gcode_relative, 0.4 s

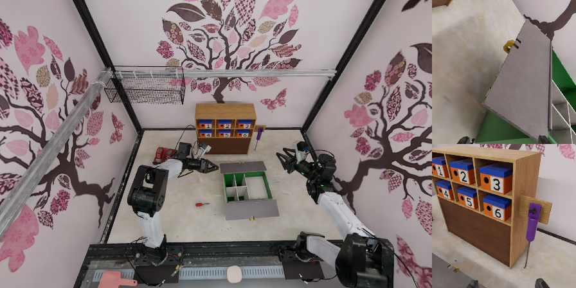R 356 -243 256, 82 56 -14, 56 -83 1, 43. L 371 65 119, 6 -94 -35, -61 -31 73, 51. Camera -112 77 890, 64 -2 -77, -2 -100 1

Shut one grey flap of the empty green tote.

T1 G91 G1 X0.0 Y0.0 Z0.0 A0.0 B0.0 C0.0 S43.5
T2 G91 G1 X0.5 Y0.9 Z0.5 A0.0 B0.0 C0.0 S50.8
